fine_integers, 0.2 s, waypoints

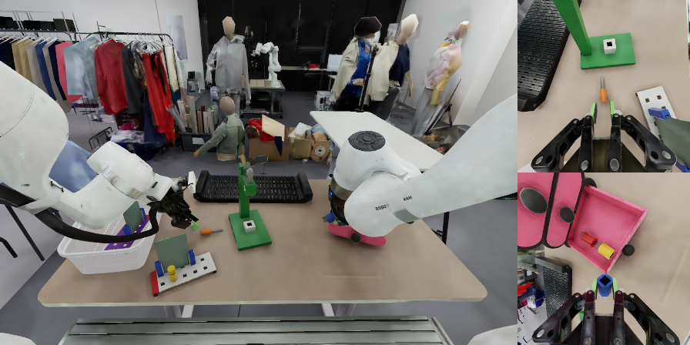R 452 -259 100, 38 -11 -92, -92 -13 -36, 30. L 462 197 61, 16 -56 -82, -96 -28 1, 32. Camera -118 11 589, 86 -3 -50, -2 -100 2
45196,-25870,9960,-21750,19492,-5417,2985,46170,19727,6055,21492,-16120,6791,3225

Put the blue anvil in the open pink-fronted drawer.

45487,-29059,10187,-20790,20392,-3621,0,46111,19781,6029,21498,-16138,6773,3194
